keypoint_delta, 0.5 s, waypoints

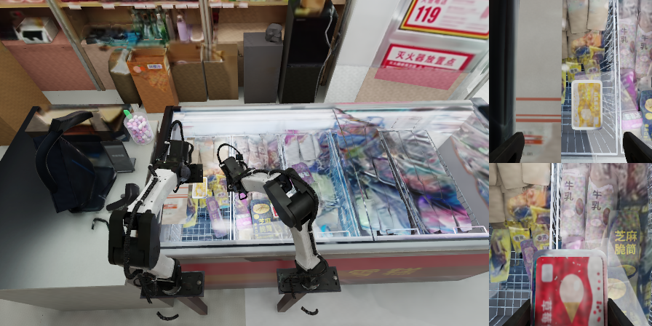R -19 977 571, -1 86 52, 100 -1 4, 60. L -218 862 540, -2 87 50, 100 0 4, 88. Camera 991, 0 82 57, 100 0 0

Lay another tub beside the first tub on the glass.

R500512501502497504493499502 L500500500505500500496500500
